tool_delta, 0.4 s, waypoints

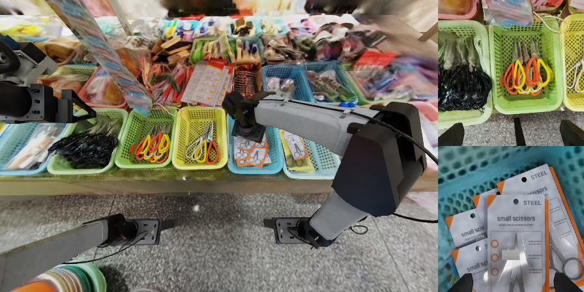R 126 484 307, 24 92 30, 92 -12 -39, 75. L -365 247 220, 2 88 47, 100 -2 -1, 92. Camera 575, -1 89 46, 100 1 0

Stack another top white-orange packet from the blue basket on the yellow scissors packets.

R489504517498498499499 L500500500
